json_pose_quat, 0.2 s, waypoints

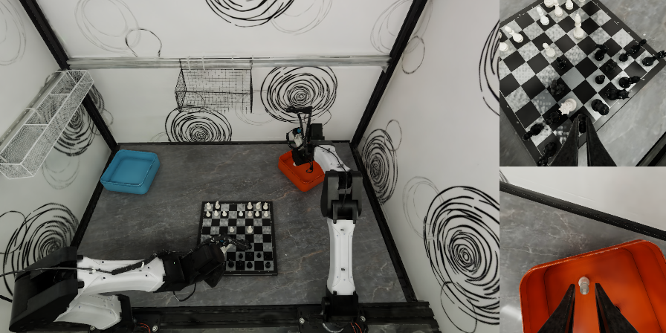R 610 -283 57, 56 20 -81, 33 -94 0, 26. L 163 33 49, 44 -38 -81, -65 -76 0, 10. Camera -135 -55 896, 64 -2 -77, -2 -100 0
{"right": {"position": [0.610, -0.283, 0.057], "rotation": [0.052, -0.937, -0.160, -0.305], "gripper": 0.026}, "left": {"position": [0.163, 0.033, 0.049], "rotation": [0.106, 0.893, -0.331, 0.286], "gripper": 0.010}}

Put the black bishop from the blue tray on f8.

{"right": {"position": [0.609, -0.283, 0.038], "rotation": [0.053, -0.940, -0.160, -0.298]}, "left": {"position": [0.163, 0.033, 0.045], "rotation": [0.103, 0.894, -0.332, 0.282], "gripper": 0.006}}
